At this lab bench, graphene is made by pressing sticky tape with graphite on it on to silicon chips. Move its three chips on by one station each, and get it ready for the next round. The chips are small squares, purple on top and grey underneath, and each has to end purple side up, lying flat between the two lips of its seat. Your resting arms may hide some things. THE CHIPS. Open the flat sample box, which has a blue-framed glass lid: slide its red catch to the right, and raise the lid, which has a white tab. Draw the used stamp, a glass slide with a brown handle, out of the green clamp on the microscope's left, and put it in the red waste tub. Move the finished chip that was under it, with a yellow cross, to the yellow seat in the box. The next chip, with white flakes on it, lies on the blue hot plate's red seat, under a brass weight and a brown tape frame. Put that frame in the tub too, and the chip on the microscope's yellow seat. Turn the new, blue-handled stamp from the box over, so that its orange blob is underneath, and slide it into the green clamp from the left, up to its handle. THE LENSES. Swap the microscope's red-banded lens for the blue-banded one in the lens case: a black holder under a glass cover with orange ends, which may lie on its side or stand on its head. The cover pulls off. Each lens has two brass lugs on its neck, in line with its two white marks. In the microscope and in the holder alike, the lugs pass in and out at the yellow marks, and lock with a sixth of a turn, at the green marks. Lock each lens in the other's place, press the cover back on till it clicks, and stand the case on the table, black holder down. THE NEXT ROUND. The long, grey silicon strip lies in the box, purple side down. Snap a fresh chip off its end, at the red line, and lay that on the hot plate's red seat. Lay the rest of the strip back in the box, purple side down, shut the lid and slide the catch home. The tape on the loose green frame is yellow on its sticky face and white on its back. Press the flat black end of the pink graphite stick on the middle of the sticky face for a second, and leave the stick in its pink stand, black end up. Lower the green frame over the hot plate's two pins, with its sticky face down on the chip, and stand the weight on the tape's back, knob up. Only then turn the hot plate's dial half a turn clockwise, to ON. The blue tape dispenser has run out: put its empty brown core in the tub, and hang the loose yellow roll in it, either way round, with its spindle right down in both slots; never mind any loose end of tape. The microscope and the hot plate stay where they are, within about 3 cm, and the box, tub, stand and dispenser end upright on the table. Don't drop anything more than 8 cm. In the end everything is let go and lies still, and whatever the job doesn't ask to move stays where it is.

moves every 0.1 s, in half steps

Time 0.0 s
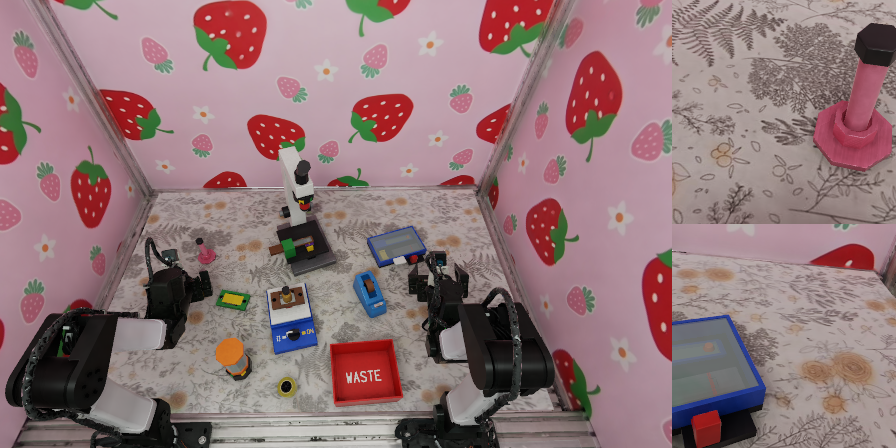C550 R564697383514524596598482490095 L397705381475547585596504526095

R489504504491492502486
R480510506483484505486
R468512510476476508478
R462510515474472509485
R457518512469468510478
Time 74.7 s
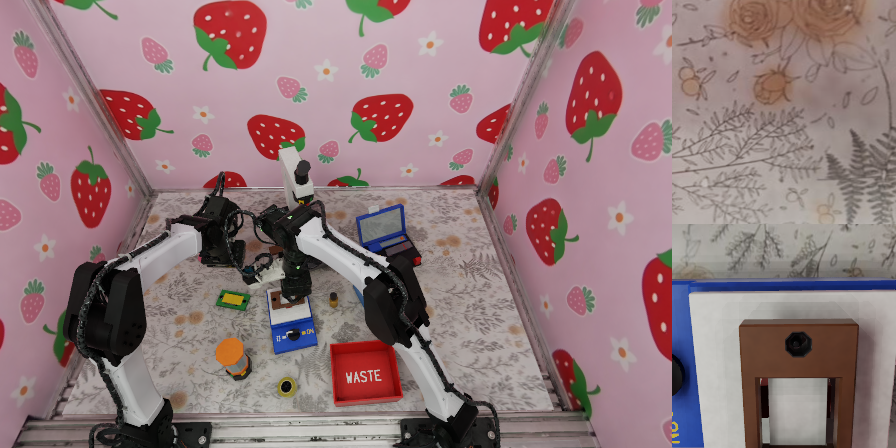C550 R470697363483598494476502597061 L429702390501594533600500496043

R479540502
R482536501
R485528501
R488526500
R492526498
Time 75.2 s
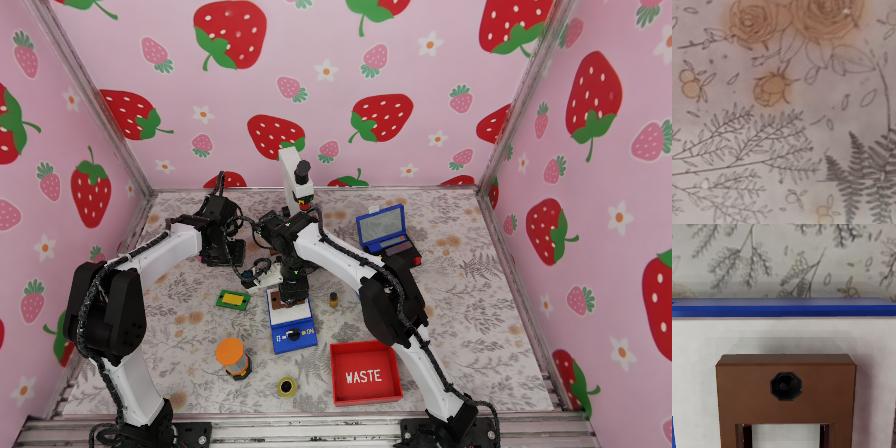C550 R468701363481598495476500597061 L429702390502594534600500496043

R494526497
R494526497
R492524498
R494526499
R494522497
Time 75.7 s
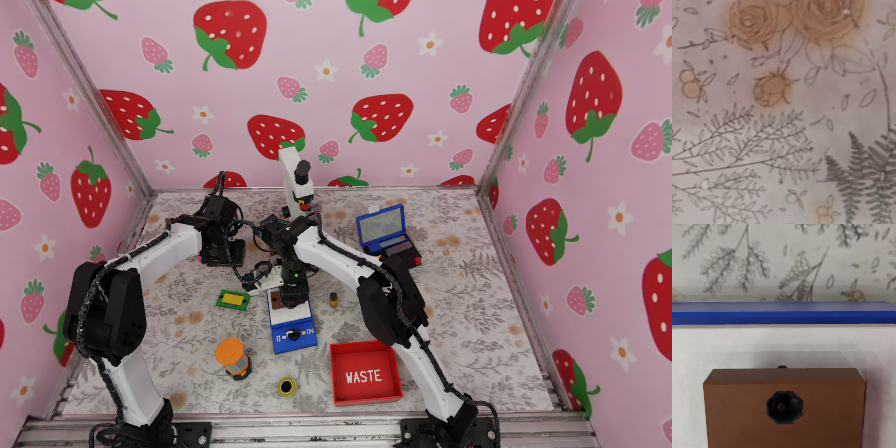C550 R468704363481598495476500597061 L429702390502594534600500496043

R494518497
R496512497
R497512495
R497510495
R497510495
R497510495
R497510495
R497510495
R497510495
R499510496
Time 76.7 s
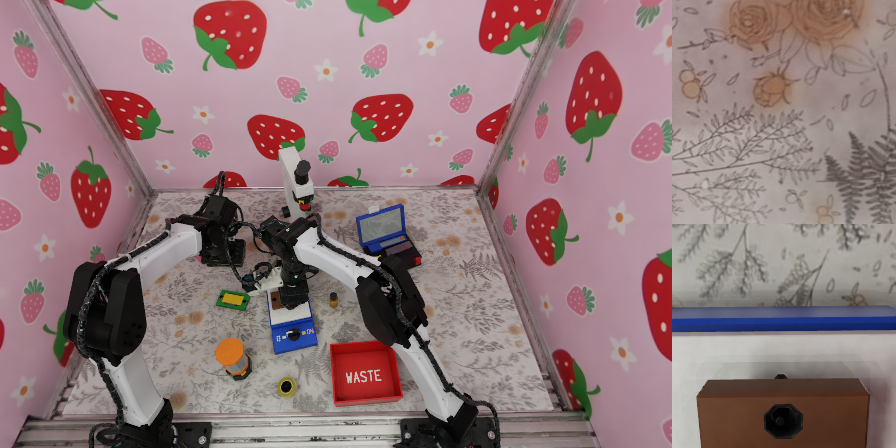C550 R468706363481598495476500597061 L429702390502594534600500496043

R499508496
R500504498
hold
hold
hold
hold
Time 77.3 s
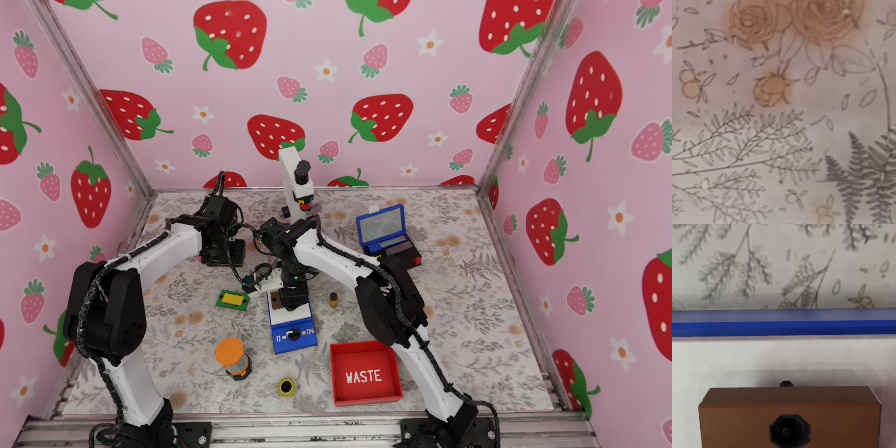C550 R468706363481598494477501597061 L429702390502594534600500496043

R500498500500500500460
R500498500500500500460
R497498504502500500460
R499498504502500500460
R499498504502500500460
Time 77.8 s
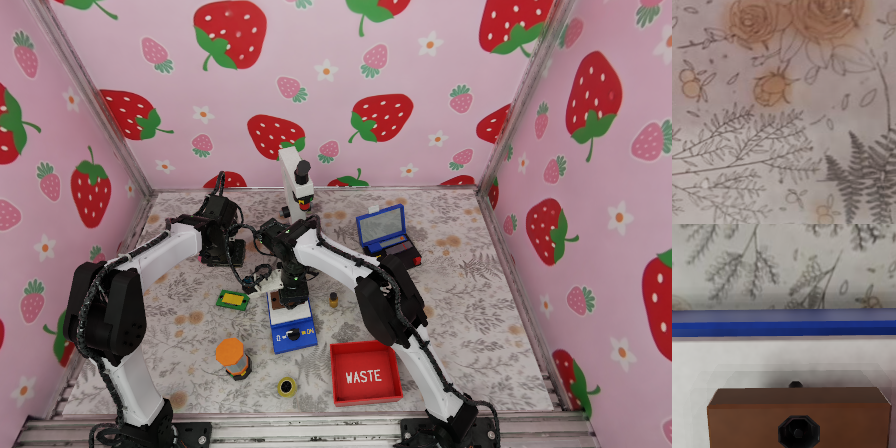C550 R468707362481598493477502597046 L429702390502594533600500496043

R499498504
R499498504
R499498504
R499498504
R499498504
R499498504
R499498504
R499498504
R499498504
R499498504
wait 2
R500488502
R500480500
R498468500
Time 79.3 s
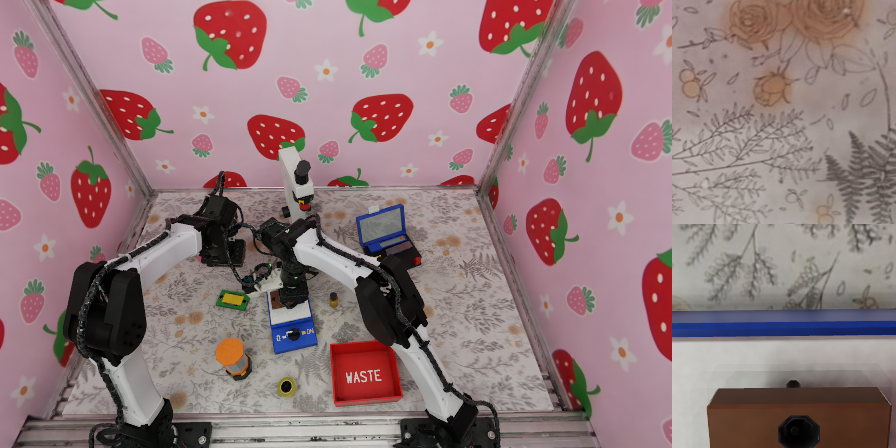C550 R468706362481598493477502597046 L429702390502594533600500496043

R500462500
R500446498
R505434495
R528444473497502495490
R553462449495504495490
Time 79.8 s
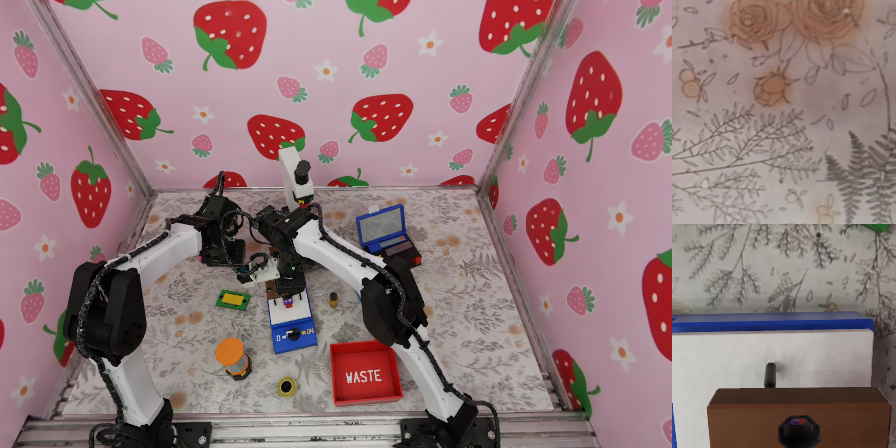C550 R467698363479598495477500597046 L429702390502594533600500496043

R575484429493506493490
R575478427500508498490
R558470442507508507490
R551476447510508510490
R553484449509508508490
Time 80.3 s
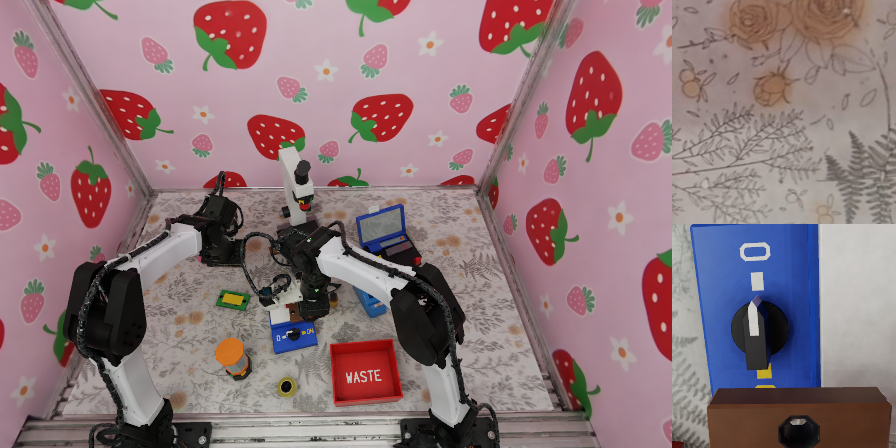C550 R483699348484598492481505598046 L429702390502594533600500496043

R553490447507508507490
R553490447507510507490
R555492445507510507490
R553492445507508507490
R555494445507508505490
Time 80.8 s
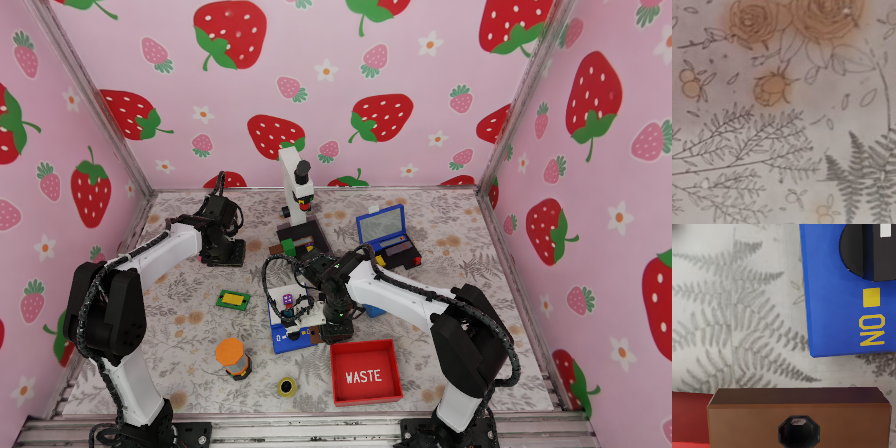C550 R495700336482598493485504599046 L429702390502594533600500496043

R558496444507508505490
R558500444505510505490
R558508444505510505490
R558516444504510503490
R542516459504508503490
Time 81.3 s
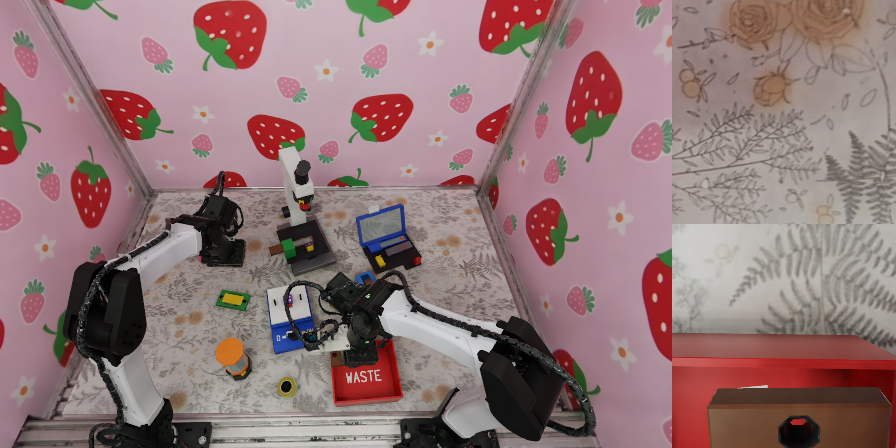C550 R507703324481598495489503599046 L429702390502594533600500496043

R525528478504506503490
R507540493504504503490
R503536496
R500536500
R498534502
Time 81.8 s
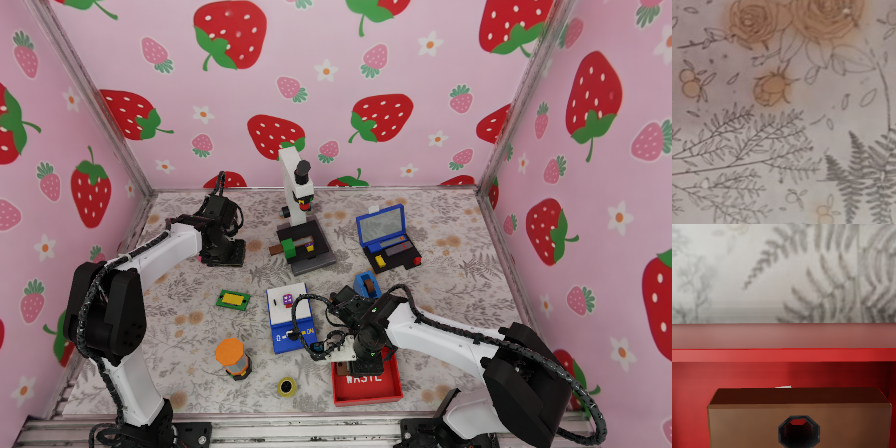C550 R509710322481598496491502600046 L429702390502594533600500496043

R500538502
R500534500
R500522502
R500516500
R500516500
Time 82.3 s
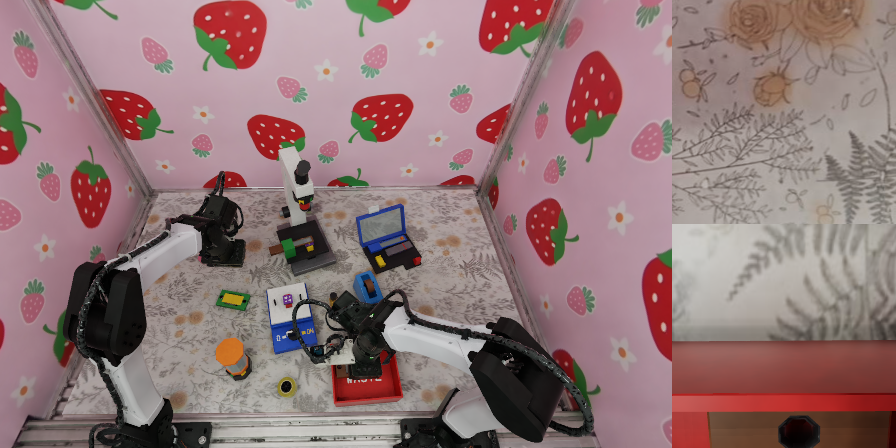C550 R509715322480598497491502600046 L429702390502594533600500496043

R505518497
R505520497
R505520497
R505518497
R505512497
